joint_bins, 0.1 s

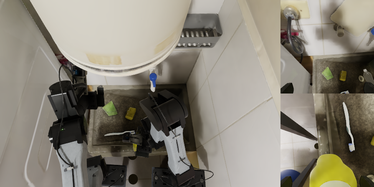R joints 31 125 18 34 -23 -55, 161 17 123, 3 48 -88, 100 -2 3, 92. L joints 19 45 43 -33 15 10, 273 201 478, 83 0 -56, 1 -100 1, 92. Camera -42 4 1097, 44 1 -90, 6 -100 1

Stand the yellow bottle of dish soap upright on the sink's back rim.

119 136 126 139 115 121 255 128 128 128 128 128 128 255
